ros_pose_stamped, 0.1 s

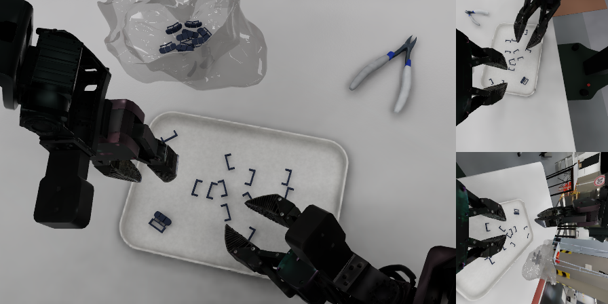R 374 38 63, 55 67 -50, 78 -63 0, 37. L 423 158 98, -3 -20 -98, 6 98 -20, 36. Camera 152 -6 852, 37 8 -92, 3 -100 -7
right_pose: {position: {x: 0.3742, y: 0.0384, z: 0.0634}, orientation: {x: -0.781, y: -0.373, z: -0.453, w: 0.213}}
right_gripper: {position: 0.0368}
left_pose: {position: {x: 0.4226, y: 0.1576, z: 0.0981}, orientation: {x: -0.034, y: -0.994, z: 0.102, w: 0.014}}
left_gripper: {position: 0.0362}

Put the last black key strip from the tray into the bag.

right_pose: {position: {x: 0.3648, y: 0.0410, z: 0.0653}, orientation: {x: -0.788, y: -0.362, z: -0.453, w: 0.210}}
left_pose: {position: {x: 0.4079, y: 0.1557, z: 0.0842}, orientation: {x: -0.109, y: -0.991, z: 0.078, w: 0.003}}
left_gripper: {position: 0.0365}
